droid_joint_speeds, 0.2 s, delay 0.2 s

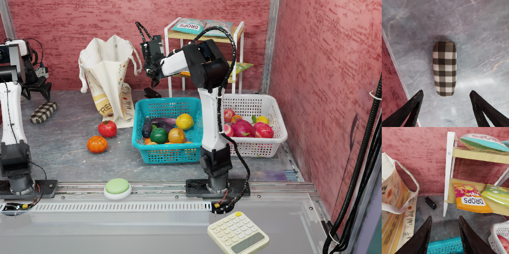R joints 34 97 68 8 38 9, 463 -117 247, 96 -11 -27, -9 -99 9, 50. L joints 15 132 120 -67 6 24, 484 411 95, 22 -5 -98, -18 -98 1, 84. Camera -861 -207 761, 86 -1 -52, -1 -100 0

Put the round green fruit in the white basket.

[-0.02, 0.13, 0.00, 0.32, 0.02, -0.07, 0.49, 0.00, 0.00, 0.00, 0.00, 0.00, 0.00, 0.12]
